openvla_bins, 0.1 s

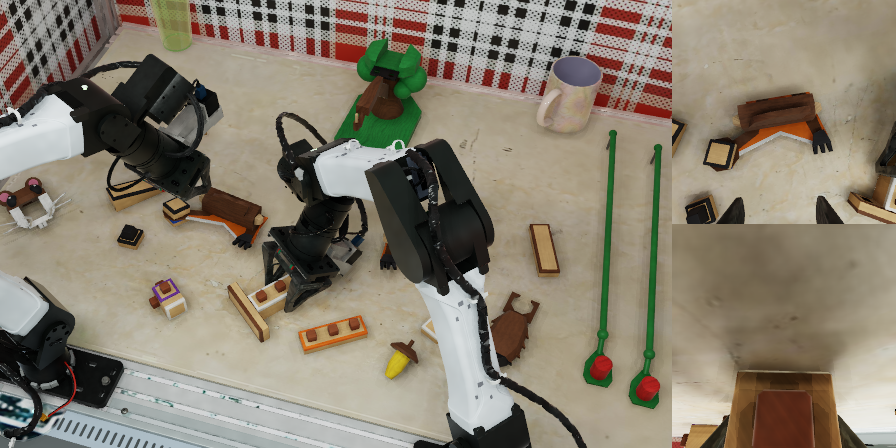R -81 103 1126, -42 76 49, 57 64 -52, 53. L -206 -63 1088, 29 26 92, 82 43 -37, 44. Camera 952, 0 -64 -77

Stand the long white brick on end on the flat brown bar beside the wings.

128 128 128 127 127 128 36 128 128 128 128 128 128 120
